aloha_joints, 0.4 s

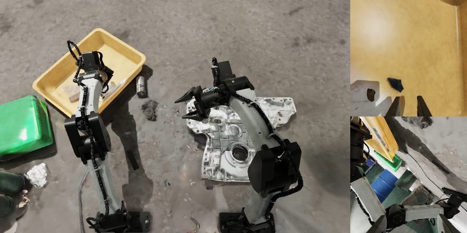R joints 14 115 101 -61 -59 61, 378 16 201, -9 86 -50, -65 -43 -63, 59. L joints 13 143 121 -32 0 -45, 609 367 53, 58 13 -80, 71 -56 43, 20. Camera 63 36 885, 38 0 -92, 1 -100 0
[0.220, 2.488, 2.114, -0.553, 0.004, -0.792, 0.22, 0.245, 2.015, 1.763, -1.063, -1.032, 1.057, 0.63]

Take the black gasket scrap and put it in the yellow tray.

[0.221, 2.451, 2.219, -0.698, 0.005, -0.791, 0.42, 0.245, 2.016, 1.763, -1.063, -1.032, 1.057, 0.64]
